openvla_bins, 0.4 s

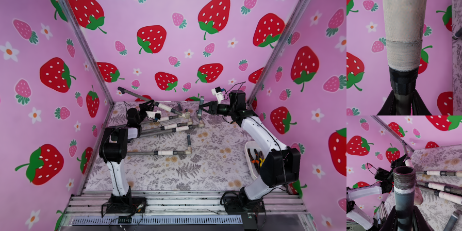R 157 -45 800, -88 -13 46, 45 11 89, 21. L -136 -84 968, 52 -70 49, 8 61 79, 22. Camera 894, -2 -64 -77

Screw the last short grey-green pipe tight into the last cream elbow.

106 119 123 177 103 103 0 128 128 128 128 128 128 0
